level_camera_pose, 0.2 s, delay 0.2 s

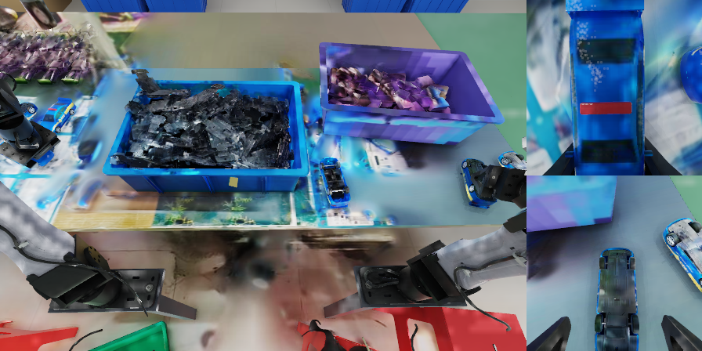R 538 476 298, 14 72 68, 98 1 -22, 86. L -596 541 407, -38 91 17, 37 -1 93, 50. Camera 556, 1 84 54, 100 -1 0
R635619324514572568598501478086 L351635352462591517537499593050

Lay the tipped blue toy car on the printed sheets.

R636629329517572568597500475086 L351635352462591516537499593070
